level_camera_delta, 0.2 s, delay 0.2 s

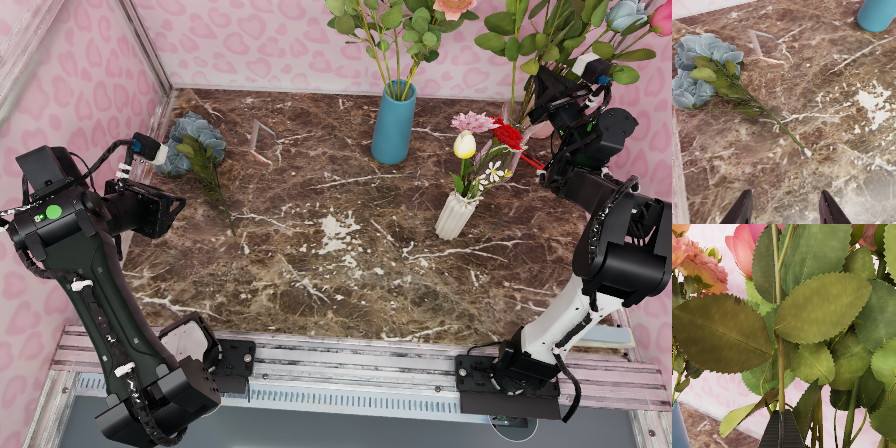R 394 562 617, -39 -23 89, 91 1 41, 2. L -285 592 351, 29 72 64, 92 -1 -40, 42. Camera 871, 0 89 46, 100 0 0

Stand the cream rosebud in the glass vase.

R500520496504500495498 L500500500500500500499
